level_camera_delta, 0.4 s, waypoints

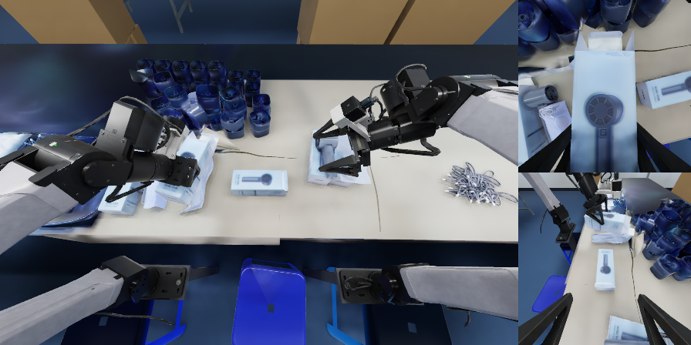R 145 335 234, -86 50 2, 2 0 100, 91. L -205 406 226, 12 88 46, 97 0 -25, 70. Camera 555, 0 89 46, 100 1 0

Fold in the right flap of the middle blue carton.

R500500500500500500501 L558480503503546499497
